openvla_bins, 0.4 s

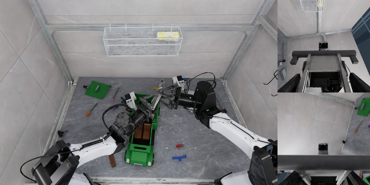R 92 11 723, -96 -18 21, 10 47 88, 70. L 74 33 712, 69 -67 27, -10 -47 -88, 87. Camera 899, 0 -63 -78

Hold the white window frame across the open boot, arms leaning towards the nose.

128 128 128 128 128 128 79 128 128 128 128 128 128 81
